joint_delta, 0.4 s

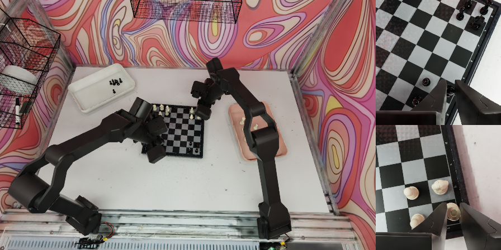R joints 20 138 122 -59 -22 -53, 474 -65 61, 11 44 -89, 97 -25 -1, 9. L joints -30 89 57 -32 18 33, 284 79 90, 21 -48 -85, -92 -40 0, 6. Camera -92 -19 848, 51 0 -86, 3 -100 2

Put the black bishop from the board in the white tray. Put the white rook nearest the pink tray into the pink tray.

R500503562441500500491 L500500500500500500494
